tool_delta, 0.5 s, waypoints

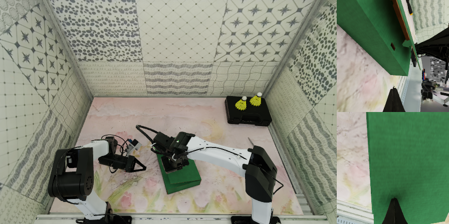R 16 768 319, -10 99 10, 94 6 35, 0. L -116 788 322, 90 43 -8, 38 -87 -32, 0. Camera 882, 0 77 64, 100 0 0

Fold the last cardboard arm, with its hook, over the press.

R504499501500503501500 L500500500500500500500
